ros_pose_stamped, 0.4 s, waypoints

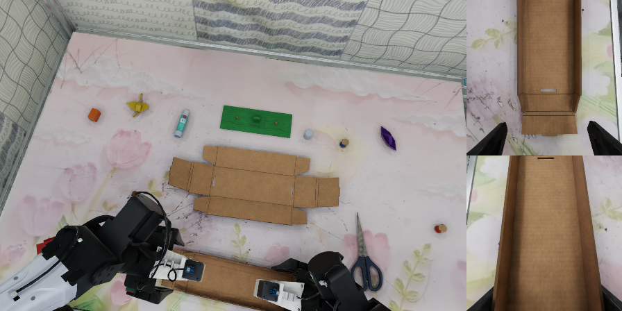R 140 -85 14, 4 64 -76, 100 -6 0, 85. L 158 131 67, -3 -44 -90, -100 6 0, 87. Camera 150 12 767, 35 4 -94, 15 -99 1
right_pose: {position: {x: 0.1405, y: -0.0850, z: 0.0136}, orientation: {x: -0.684, y: -0.643, z: -0.250, w: 0.236}}
right_gripper: {position: 0.0853}
left_pose: {position: {x: 0.1580, y: 0.1310, z: 0.0671}, orientation: {x: 0.669, y: -0.708, z: 0.154, w: 0.165}}
left_gripper: {position: 0.0866}

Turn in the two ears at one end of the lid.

right_pose: {position: {x: 0.1388, y: -0.0859, z: 0.0126}, orientation: {x: -0.685, y: -0.643, z: -0.246, w: 0.238}}
right_gripper: {position: 0.0818}
left_pose: {position: {x: 0.1576, y: 0.1328, z: 0.0664}, orientation: {x: 0.670, y: -0.709, z: 0.150, w: 0.162}}
left_gripper: {position: 0.0874}
